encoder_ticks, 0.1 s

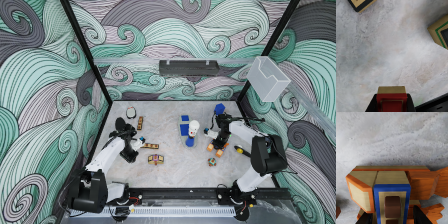R joints 8 97 62 -55 0 -43, 288 -264 46, 2 0 -100, 77 -64 1, 48. L joints -7 72 48 -66 0 30, 183 277 79, 0 1 -100, -60 -80 -1, 31. Camera -138 68 869, 66 -1 -75, 0 -100 0
2141,3151,2754,1428,2048,1560,48,1968,2872,2597,1295,2045,2384,31

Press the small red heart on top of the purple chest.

2141,3151,2754,1428,2048,1560,47,1853,2887,2660,1249,2048,2131,0
